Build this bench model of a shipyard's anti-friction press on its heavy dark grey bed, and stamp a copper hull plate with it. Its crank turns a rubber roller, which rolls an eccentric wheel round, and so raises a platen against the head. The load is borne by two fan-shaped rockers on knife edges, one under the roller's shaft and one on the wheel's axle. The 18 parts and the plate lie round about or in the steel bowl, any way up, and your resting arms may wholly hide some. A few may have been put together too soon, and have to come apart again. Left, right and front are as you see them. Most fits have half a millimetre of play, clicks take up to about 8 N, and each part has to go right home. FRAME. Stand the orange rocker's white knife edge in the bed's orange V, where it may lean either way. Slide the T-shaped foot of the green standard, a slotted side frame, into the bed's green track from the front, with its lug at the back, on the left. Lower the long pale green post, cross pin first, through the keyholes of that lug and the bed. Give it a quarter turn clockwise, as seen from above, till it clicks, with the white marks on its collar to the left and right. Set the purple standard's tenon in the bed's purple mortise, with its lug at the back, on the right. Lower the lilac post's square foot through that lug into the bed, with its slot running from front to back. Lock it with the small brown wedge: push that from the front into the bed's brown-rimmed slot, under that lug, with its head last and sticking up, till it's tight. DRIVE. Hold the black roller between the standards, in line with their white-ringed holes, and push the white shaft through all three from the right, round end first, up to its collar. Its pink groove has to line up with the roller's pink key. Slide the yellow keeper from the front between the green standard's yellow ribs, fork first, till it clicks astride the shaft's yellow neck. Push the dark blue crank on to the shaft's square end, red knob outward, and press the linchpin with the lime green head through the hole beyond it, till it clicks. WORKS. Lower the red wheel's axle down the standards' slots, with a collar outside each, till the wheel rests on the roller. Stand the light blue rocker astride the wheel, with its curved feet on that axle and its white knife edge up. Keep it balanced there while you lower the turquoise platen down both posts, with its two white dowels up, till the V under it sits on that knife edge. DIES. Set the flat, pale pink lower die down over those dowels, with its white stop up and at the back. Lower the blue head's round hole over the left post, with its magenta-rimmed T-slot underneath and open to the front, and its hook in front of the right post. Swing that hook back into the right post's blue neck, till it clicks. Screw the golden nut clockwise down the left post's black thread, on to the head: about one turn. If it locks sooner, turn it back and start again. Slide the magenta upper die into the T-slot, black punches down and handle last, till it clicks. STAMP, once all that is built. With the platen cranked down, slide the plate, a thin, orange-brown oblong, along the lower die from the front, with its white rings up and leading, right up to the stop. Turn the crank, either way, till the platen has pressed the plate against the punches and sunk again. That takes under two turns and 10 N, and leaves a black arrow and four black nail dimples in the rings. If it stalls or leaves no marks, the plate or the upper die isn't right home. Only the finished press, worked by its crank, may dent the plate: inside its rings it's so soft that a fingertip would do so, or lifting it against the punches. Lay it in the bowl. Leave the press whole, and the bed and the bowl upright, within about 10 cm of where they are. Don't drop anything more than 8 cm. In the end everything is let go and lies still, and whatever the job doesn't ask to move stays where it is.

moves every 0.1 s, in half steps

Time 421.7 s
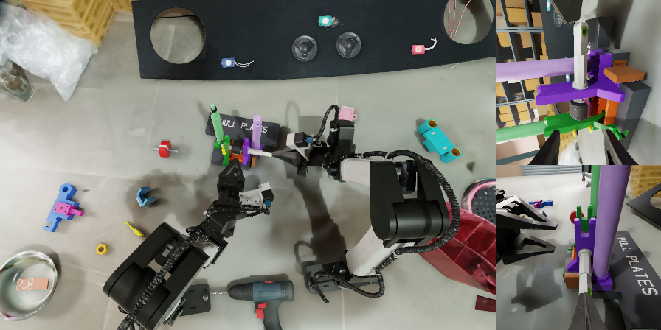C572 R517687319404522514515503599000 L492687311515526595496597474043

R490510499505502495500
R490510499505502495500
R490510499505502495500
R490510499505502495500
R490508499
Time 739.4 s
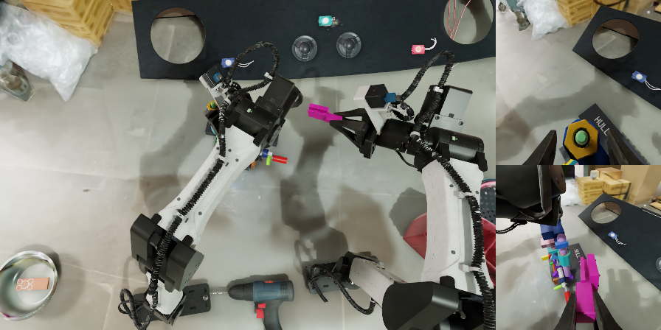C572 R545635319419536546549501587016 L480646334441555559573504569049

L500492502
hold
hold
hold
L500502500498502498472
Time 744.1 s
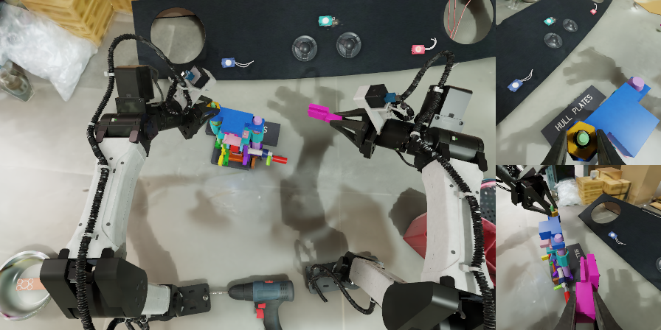C572 R545635319419536546549501587016 L481645333570553547557498418029

L500494500498498500528
L500494500498498500528
L500490500497496496519
L500474498497492494500
L500468498497490492500
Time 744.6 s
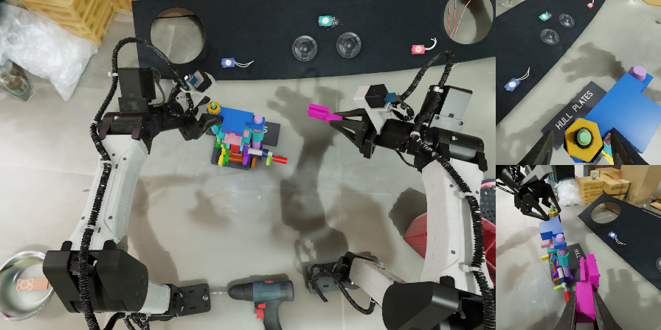C572 R545635319419536546549501587016 L481649333570555545554500416055

L502468498497490492500
L492466483493492493500
L484462468491496495500
L471440460493498495500
L463422457497498496500
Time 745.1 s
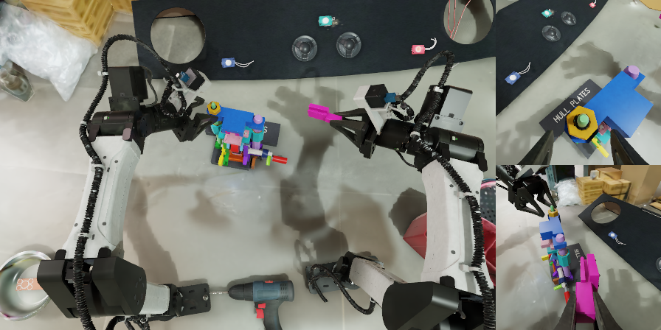C572 R545635319419536546549501587016 L477645331569556545557495418055

L470420468504500497500
L479428477508500497500
L494454483504502497500
L501474488
L503486488
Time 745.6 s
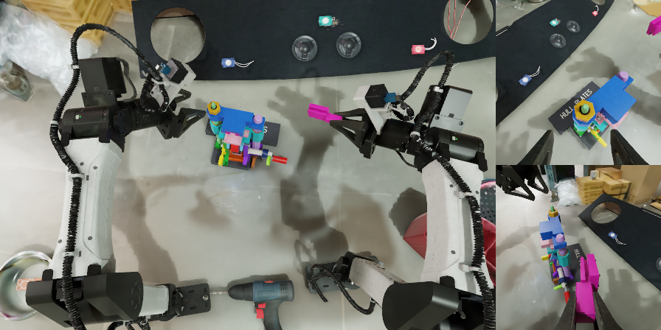C572 R545635319419536546549501587016 L472636329569555548558497419055

L505486491
L505486493
L505486495
L502486496
L502488496
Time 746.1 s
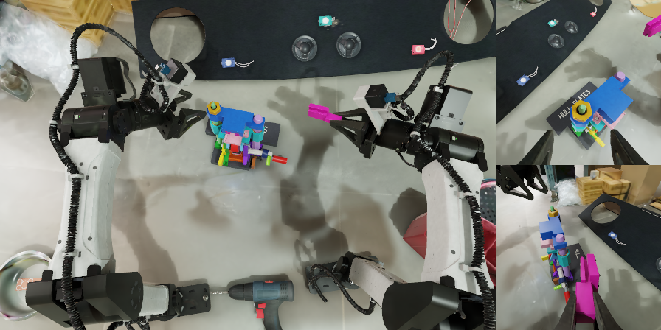C572 R545635319419536546549501587016 L473635328570554547558496418055

L500490496
L500494498
hold
hold
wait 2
R493508493479516491490 L488490486502502498500
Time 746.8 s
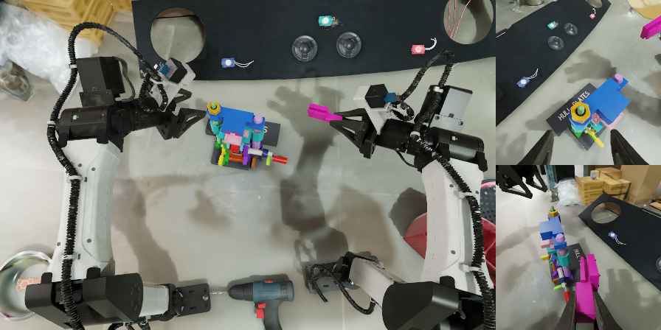C572 R545635320419536546550501587016 L473634328570553547557496418055

R488516484460532483490 L475480471505502495500
R469514470451556474490 L444476445513500490505
R457506458450574468490 L423478424520498484505
R449496456466588482490 L408506410520494482500
R457496469480598496490 L404526412520490482500
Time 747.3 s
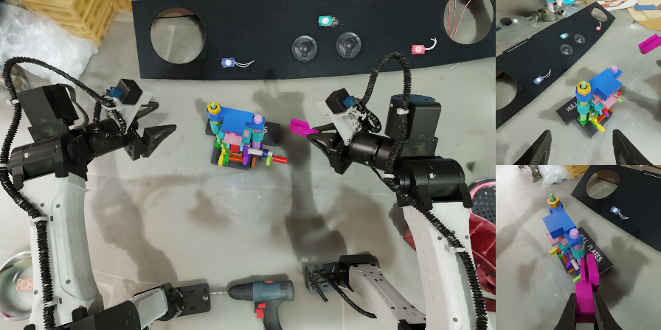C572 R531634308437558552569510572016 L456628316569543558564502423059

R464500482495600522490 L419540424514488484500
R466488498509600541490 L431542437512484487500
R469480504519594563490 L455534456507488491500
R469464506525590580490 L469528470503490492500
R474456511525582592490 L485520488502496496500
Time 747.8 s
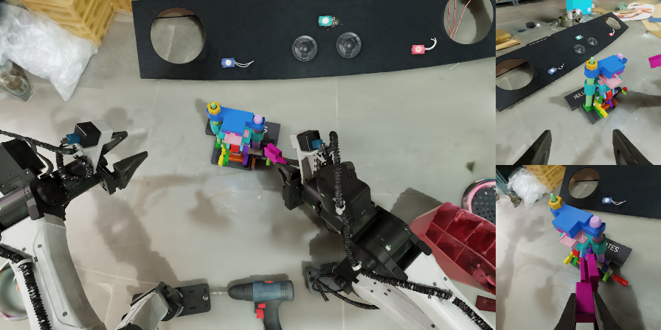C572 R516641296449550570586527543016 L443632304563535569573501432059

R476450513522576599490 L495520495
R484448516517572607490 L502520500
R484448514515566611490 L502520502
R488452513511562612490 L502520502
R488458513508560614490 L502520502
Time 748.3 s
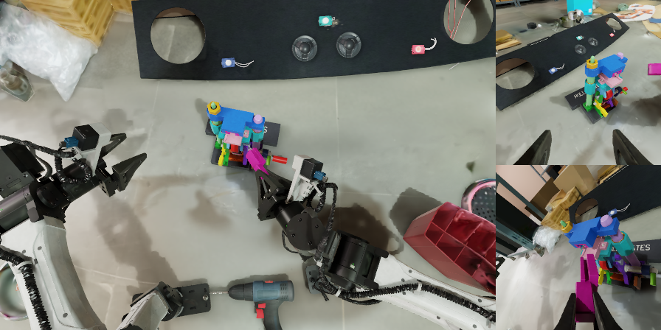C572 R506643293453523585572566521016 L443633303563535569573501432059

R488466513504560613490 L500516502
R489478511501558611490 L500510502
R493484511499558611490 L500506502
R497488510497558608490 L500506502
R493498511498558602490 L498504502
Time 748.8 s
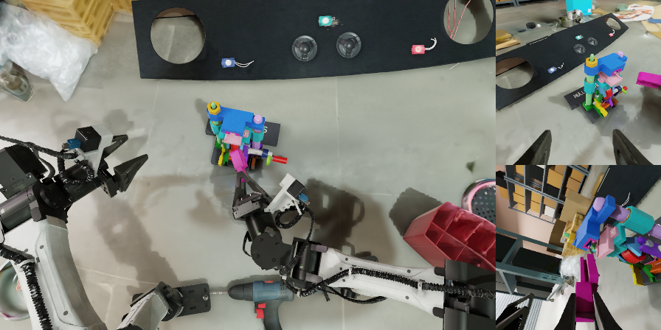C572 R496649293469508595535593504016 L443634303564534569573501432059

R488510513497556594490
R484508516501550577490
R482498518502546565490
R496490520505542545490
R506488521503540527490
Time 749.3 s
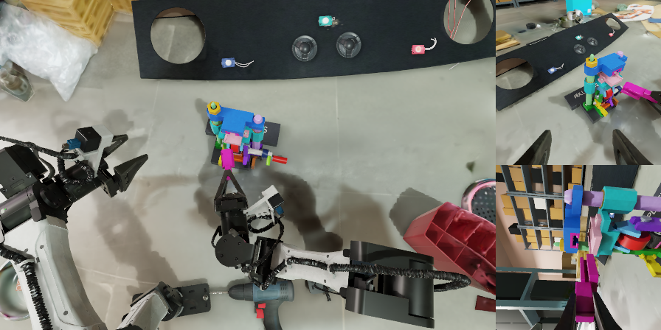C572 R489655296488503599507600498015 L443635304564534569573502432059

R514488520502540516490
R513490522503540510490
R514500520502536504490
R516508520500534500490
R516504518500528500490
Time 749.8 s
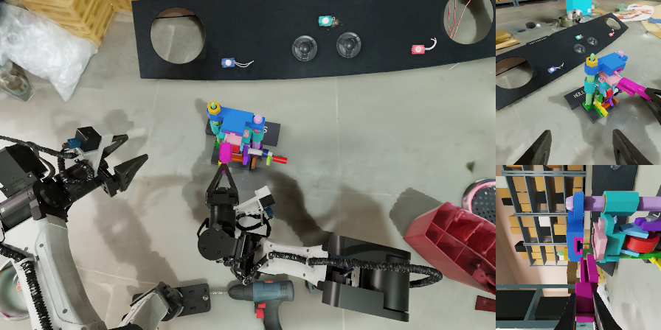C572 R487653300502501600500600499015 L443635304564535569573501432059

R516500518500526500490
R516504516500522498490
R516508516500522496490
R515510510500518496490
R515504506500516498490
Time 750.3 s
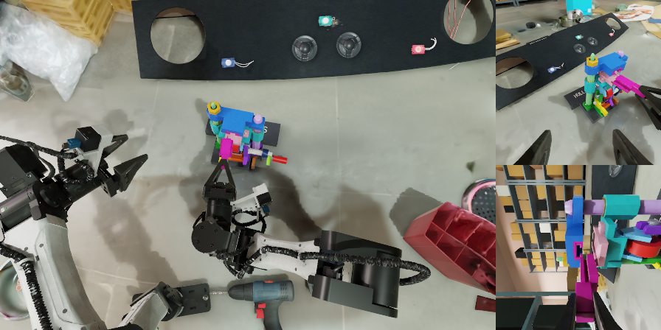C572 R487654302507501600501600499015 L443635304564535569573501432059

R516498504500514500490
R516498502500514500490
R516498502500514500490
R516498502500514498490
R514498502500512498490
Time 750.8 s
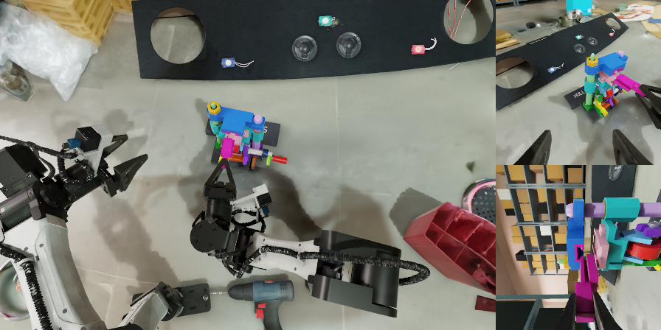C572 R487653303510501599500600499016 L443635304564535569573501432059

R510502501500510498490
R506504501500506498490
R502506500
R500504500
hold
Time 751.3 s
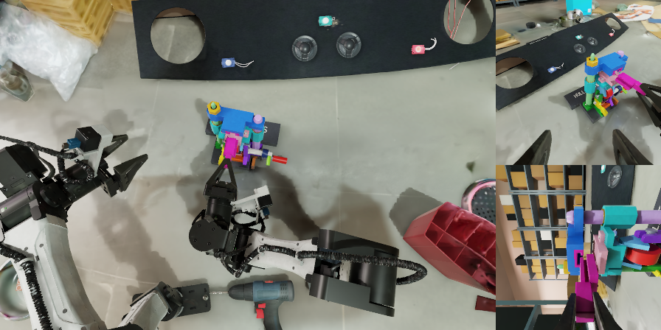C572 R489654303514501599501600499016 L443635304564535569573501432059

hold
hold
hold
hold
hold
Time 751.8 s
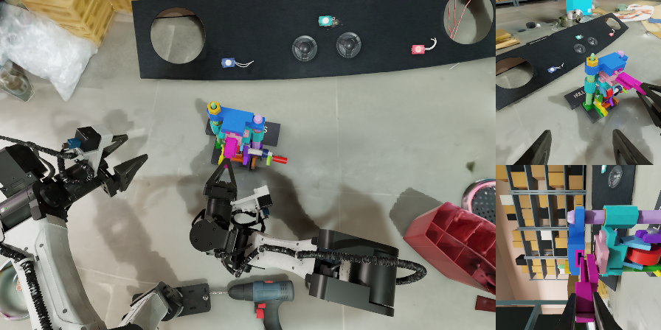C572 R489653303514501599500600499016 L443635304564535569573501432059

hold
hold
R498504500
R498504502498500498490
hold
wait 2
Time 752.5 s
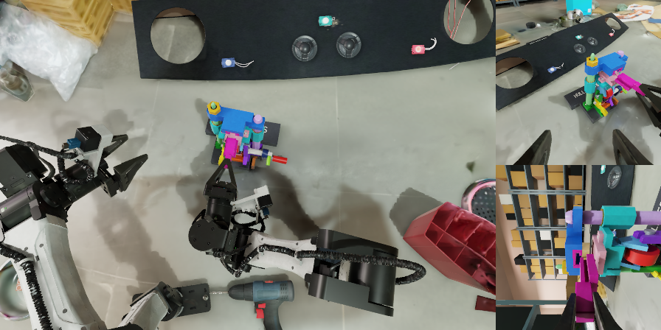C572 R489654303514501599501600499015 L443635304564535569573501432059

R498496502
R498494502
R498494502
R498494500
R500494500
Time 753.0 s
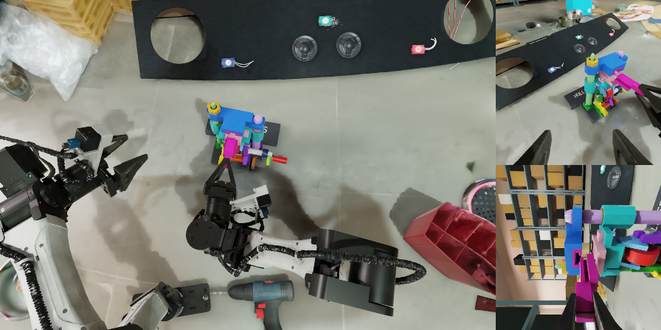C572 R488654303514501599502600498016 L443635304564535569573501432059

R500494500
R500494500502500500490
R500494500
R500494500
hold
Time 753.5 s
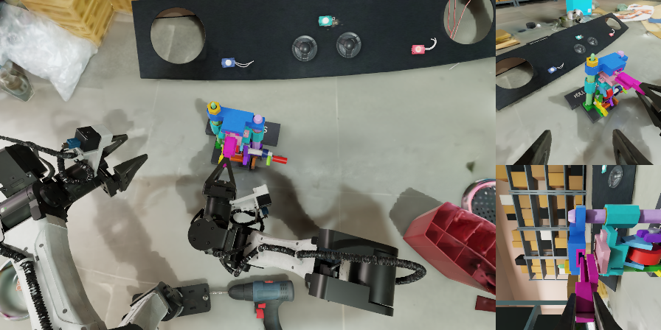C572 R488653303514501599501600499016 L443635304564534569573501432059

R500504500
R500508502
R500510502
R500512504
R502510504
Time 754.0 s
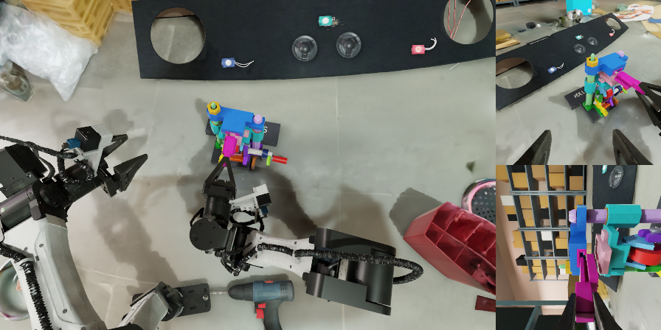C572 R488653303515500599501600500016 L443635304564534569573501432059

R501506506
R503504506
R502504504
R500504502
R498506500
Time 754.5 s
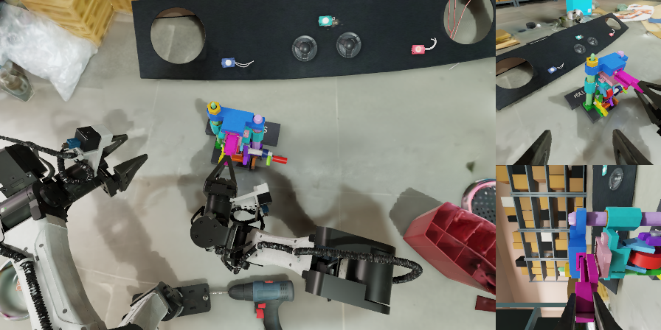C572 R489653304516500599501600500016 L443635304564534569573501432059

R498506500
R498504500
R498504500
R498504500
R498504500
R500504500
R500504500
R500504500
hold
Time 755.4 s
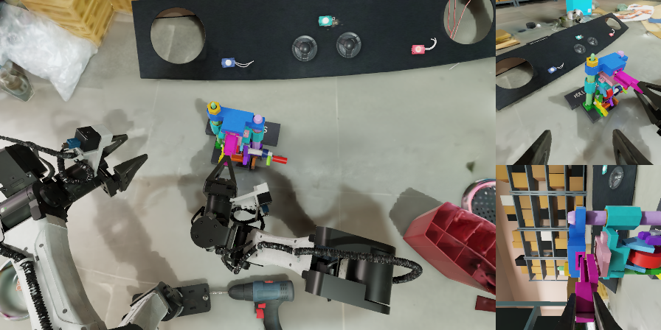C572 R489653304515500599501600499016 L443635304564534569573501432060

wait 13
R500500502
hold
hold
hold
R500500502
hold
R500498504502498500490
R499500506
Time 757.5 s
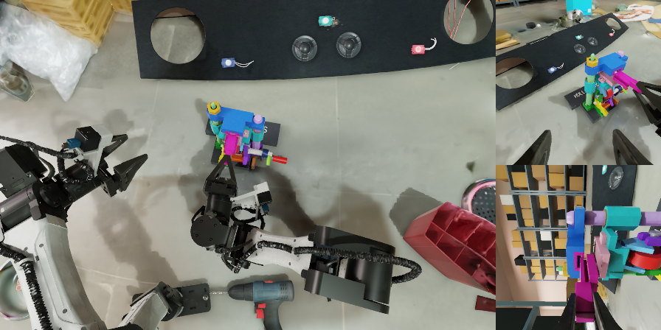C572 R489654305515500599502600499016 L443635304564534569573501432060

R501498506
R501494506
R503490506
R503490508
R503490508
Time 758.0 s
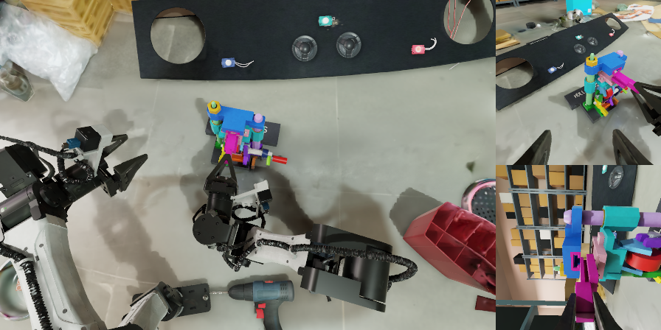C572 R489655306514500599503600499016 L443635304564534569573501432060

R503488508
R501488506
R502488504
R502488504
R502488502
R502488502
R502488502
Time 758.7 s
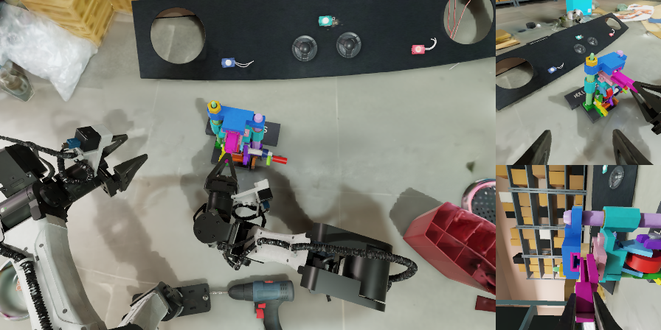C572 R489655306514500599504600499015 L443635304564534569573501432060

R502488502
R502488502
R502488502501502506490
R502488502501502506490
R500488502501502506490
R500490502501502506490
R500490502501502506490
R498490496501500506490
R499492492501498506490
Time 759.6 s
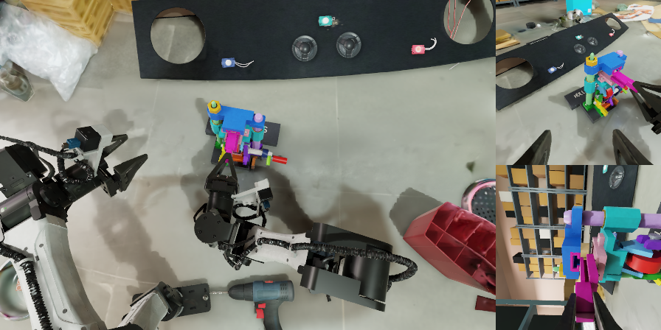C572 R489655307514500599504600499015 L443635304564534569573501432060

R499490488501498506490
R500490486501498506490
R498490482501498506490
R498488480502496504490
R498488480
R500488482
R500488482
R500488482
R500488482
R502488484
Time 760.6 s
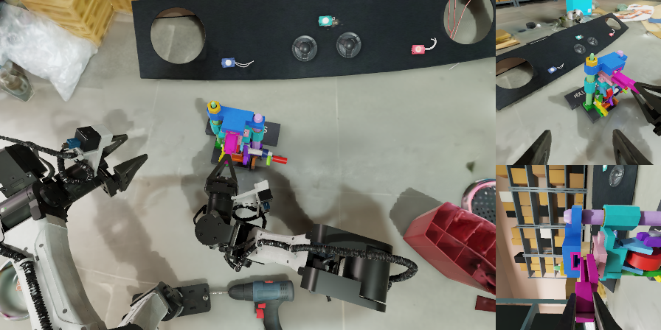C572 R489654305513500599502600500015 L443635304564534569573501432060

R501490490
R503496494
R502518500497502492490
R500528500495502487490
R500526500495502487490
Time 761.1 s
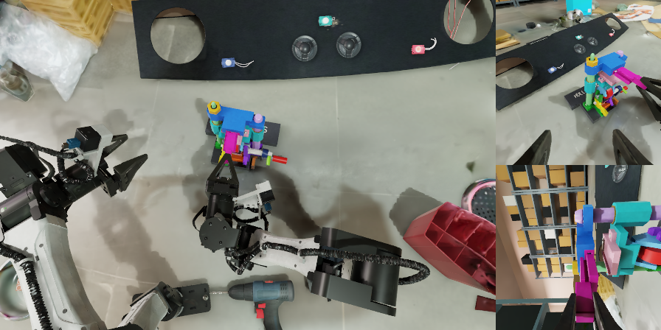C572 R489650304512499599496600502016 L443635304564534569573501432060

R500526500495502487490
R500522502497502490490
R498518500499502494490
R498516500
R500508500
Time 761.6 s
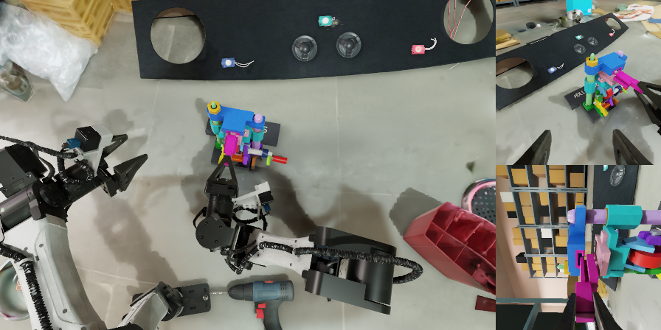C572 R489653304512500599502600500016 L443635304564534569573501432060

hold
R500494500
R500494500
R500496500
hold
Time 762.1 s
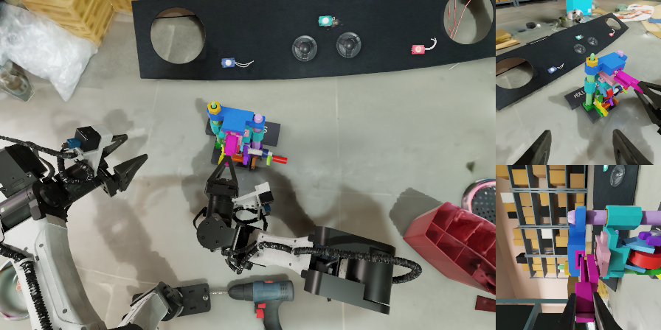C572 R489653304513500599501600500016 L443635304564534569573501432060

hold
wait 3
R500500504
R501500506498502498490
R501500508
R501500510
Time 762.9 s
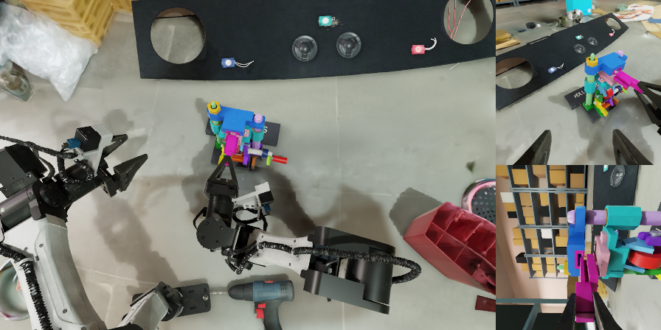C572 R489653304513500599502600500016 L443635304564534569573501432060

R503496512
R503496512
R500494514
R502494516
R502494518
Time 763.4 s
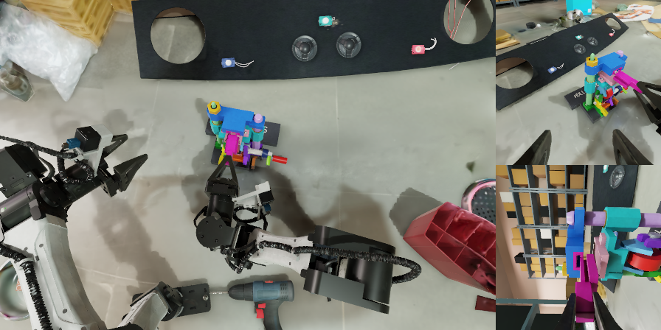C572 R489654305514500599503600500016 L443635304564534569573501432060

R502494518
R500492514
R501492512
R501494512
R501494512
R501494512
R501492512
R499492512
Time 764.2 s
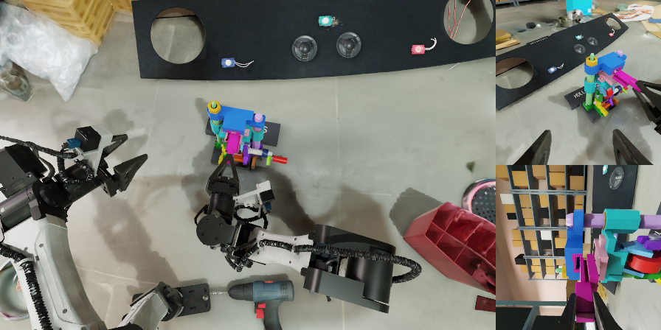C572 R490654306514500599502600500016 L443635304564534569573501432060

R499492510
R497490508
R497490508
R497490508
R497490508
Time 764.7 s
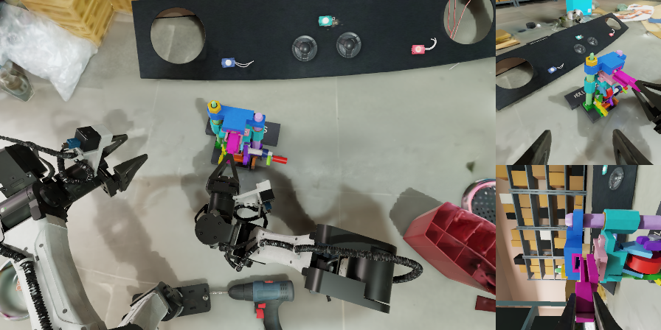C572 R490654306514500599503600499016 L443635304564534569573501432060

R497490508
R497490506
R497490506
R497490506
R497490508
R495490505
R494488503
R494488503
R494486501
R494484501502496504490
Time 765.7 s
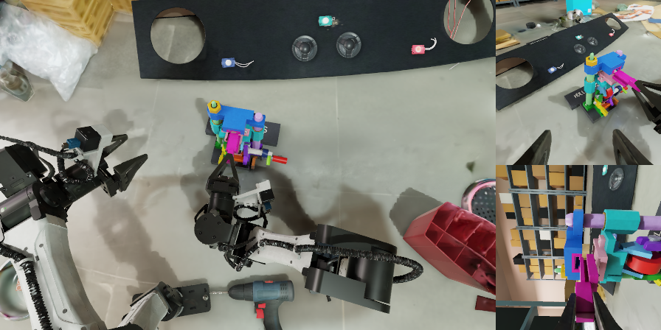C572 R490654306515500599504600499016 L443635304564534569573501432060

R494482503503496504490
R495482505503496506490
R497482508503498506490
R497480508503498506490
R497482508503498506490
R497480508503498506490
R497480508503498506490
R497482508503498506490
R497480508503498506490
R497480508503498506490
R497482508503498506490
R497482508503498506490
R497480508503498506490
R497482508503498506490
R497482508503498506490
R497480508503498506490
R497482508503498506490
R497482508503498506490
R496484503503496506490
R494486501502494504490
R494488499502494504490
